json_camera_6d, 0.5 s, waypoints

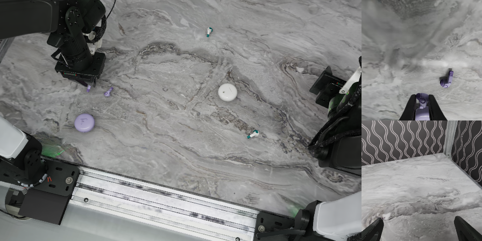R 386 -96 727, 40 -66 63, 90 43 -12, 90. L -229 -95 785, -1 43 90, 99 15 -6, 15. Camera 723, -1 -41 -91
{"right": {"position": [0.386, -0.096, 0.727], "rotation": [0.195, -0.614, -0.765, 0.896, 0.429, -0.116], "gripper": 0.090}, "left": {"position": [-0.229, -0.095, 0.785], "rotation": [0.164, -0.888, 0.429, 0.986, 0.154, -0.058], "gripper": 0.015}}

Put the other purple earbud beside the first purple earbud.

{"right": {"position": [0.386, -0.096, 0.727], "rotation": [0.195, -0.614, -0.765, 0.896, 0.429, -0.116], "gripper": 0.090}, "left": {"position": [-0.232, -0.103, 0.808], "rotation": [0.121, -0.902, 0.413, 0.993, 0.110, -0.051], "gripper": 0.012}}
